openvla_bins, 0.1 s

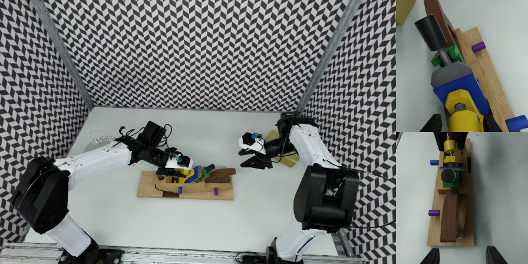R 162 98 747, -78 37 50, 3 -78 62, 45. L -50 140 774, 74 44 51, -27 88 -38, 41. Camera 817, 1 -65 -76

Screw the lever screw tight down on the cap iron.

132 132 133 128 126 133 124 128 128 128 116 121 120 111
